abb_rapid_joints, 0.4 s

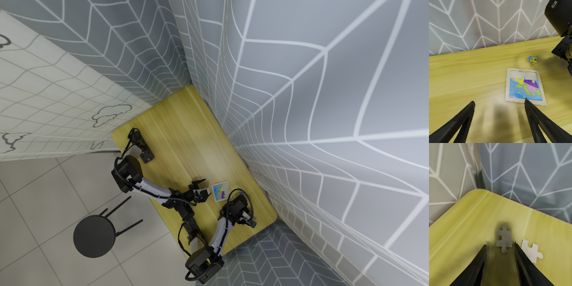R joints 11 101 42 -13 52 65, 323 -380 29, 34 -73 -59, -89 -45 5, 41. L joints -78 114 72 -18 -49 -51, 216 -95 85, 82 -17 -55, -21 -98 -1, 77. Camera 368 55 1078, 2 3 -100, 84 -54 0
T_ROB_R: MoveAbsJ [11.3,101.2,41.8,-13.2,52.2,64.5], vmax, fine, tool0;
T_ROB_R: g_MoveTo 40.7;
T_ROB_L: MoveAbsJ [-78.2,113.7,71.6,-17.6,-49.1,-50.9], vmax, fine, tool0;
T_ROB_L: g_MoveTo 77.1;

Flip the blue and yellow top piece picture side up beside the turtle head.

T_ROB_R: MoveAbsJ [10.6,102.7,41.5,-11.3,56.3,68.8], vmax, fine, tool0;
T_ROB_R: g_MoveTo 39.9;
